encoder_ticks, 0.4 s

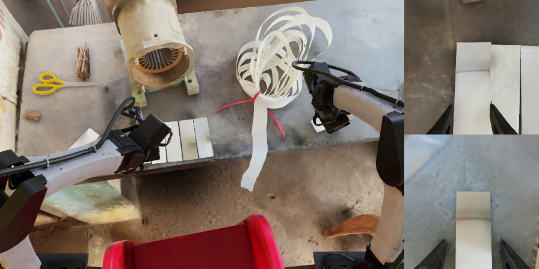R joints 12 128 89 -47 32 81, 437 -398 14, 17 -49 -85, -94 -34 1, 59. L joints -42 111 67 -28 -21 -48, 337 174 27, 46 8 -89, 15 -99 -1, 42. Camera -1 8 866, 41 -1 -91, -1 -100 0
2179,3499,3056,1515,2409,2964,59,1565,3315,2809,1724,1808,1506,42

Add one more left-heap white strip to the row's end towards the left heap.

2180,3504,3059,1511,2407,2966,36,1564,3316,2810,1721,1804,1506,60
